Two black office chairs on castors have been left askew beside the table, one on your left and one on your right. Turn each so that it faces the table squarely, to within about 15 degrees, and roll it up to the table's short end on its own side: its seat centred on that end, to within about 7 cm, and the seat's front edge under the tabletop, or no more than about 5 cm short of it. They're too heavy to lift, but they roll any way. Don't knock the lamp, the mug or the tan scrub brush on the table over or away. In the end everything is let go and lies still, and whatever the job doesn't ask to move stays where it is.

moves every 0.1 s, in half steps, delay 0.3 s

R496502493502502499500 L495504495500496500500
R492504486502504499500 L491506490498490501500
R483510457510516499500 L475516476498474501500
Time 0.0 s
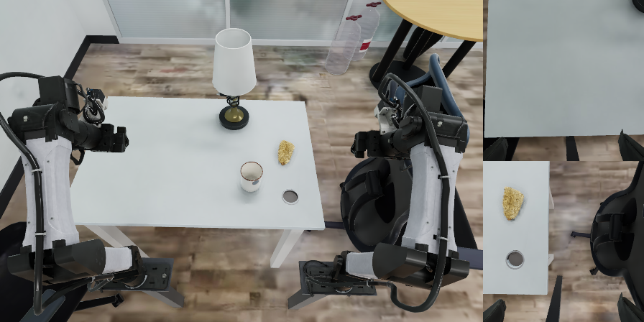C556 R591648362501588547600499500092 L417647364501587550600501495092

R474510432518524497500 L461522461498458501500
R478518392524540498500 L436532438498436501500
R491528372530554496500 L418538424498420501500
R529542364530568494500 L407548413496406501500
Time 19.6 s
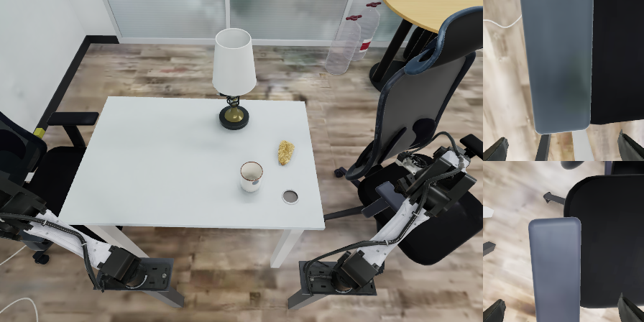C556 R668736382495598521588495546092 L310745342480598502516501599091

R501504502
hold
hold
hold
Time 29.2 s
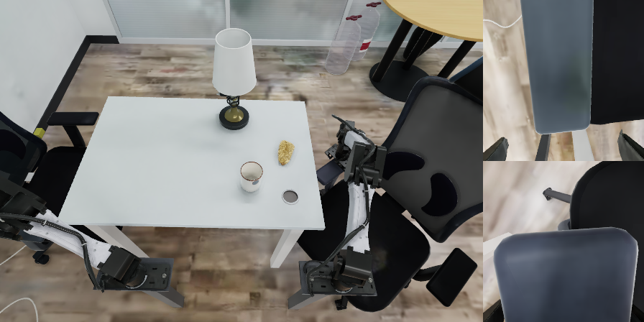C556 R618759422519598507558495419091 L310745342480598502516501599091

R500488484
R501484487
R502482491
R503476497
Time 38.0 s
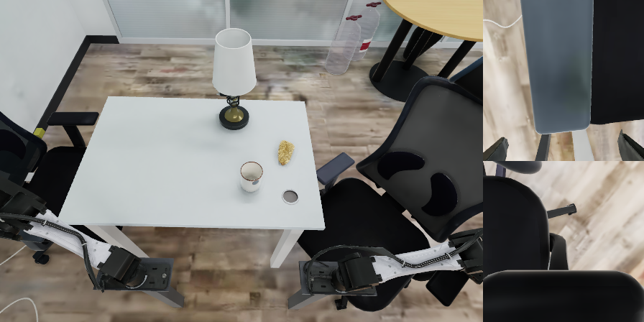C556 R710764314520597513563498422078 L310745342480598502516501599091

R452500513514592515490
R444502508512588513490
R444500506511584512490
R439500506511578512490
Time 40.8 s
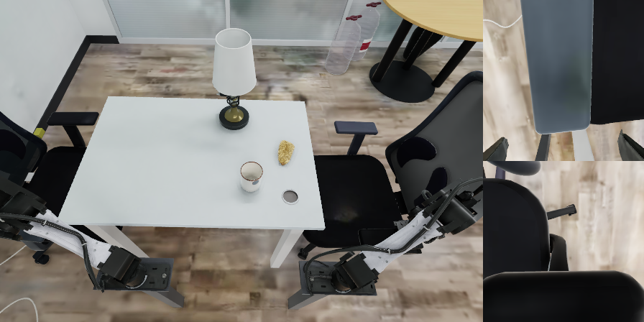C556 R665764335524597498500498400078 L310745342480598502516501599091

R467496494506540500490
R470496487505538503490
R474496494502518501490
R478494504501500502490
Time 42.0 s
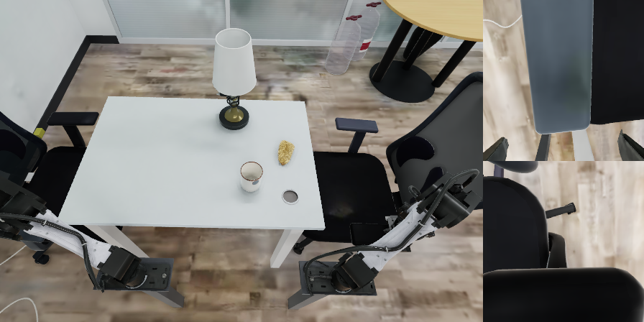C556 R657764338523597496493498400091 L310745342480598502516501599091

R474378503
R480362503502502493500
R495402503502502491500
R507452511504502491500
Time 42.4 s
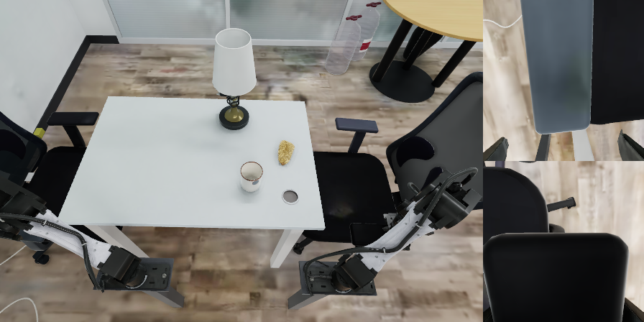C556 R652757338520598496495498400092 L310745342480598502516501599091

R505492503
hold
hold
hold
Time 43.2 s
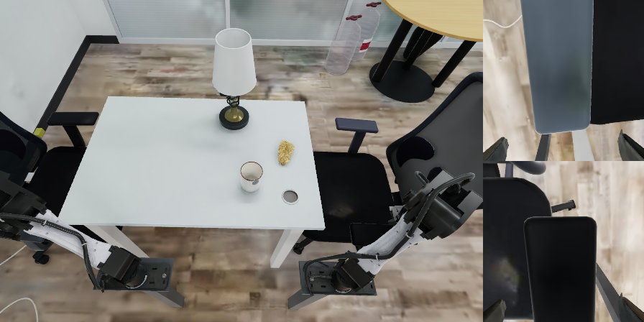C556 R651742338524597497493499400092 L310745342480598502516501599091

hold
hold
hold
hold
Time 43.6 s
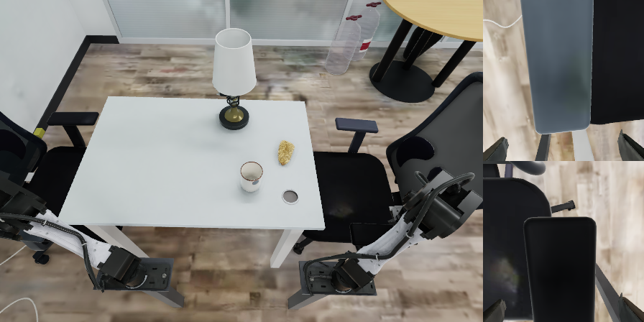C556 R651742338524597497493499400092 L310745342480598502516501599091

hold
hold
hold
hold
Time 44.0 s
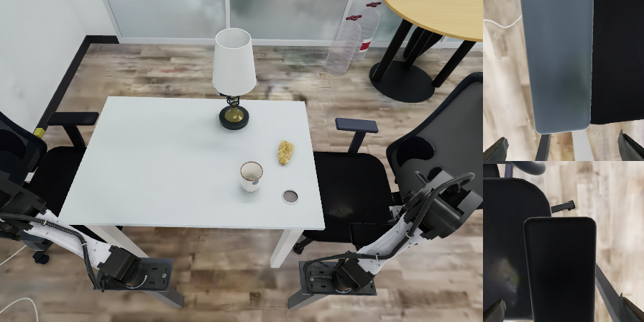C556 R651742338524597497493499400092 L310745342480598502516501599091

done
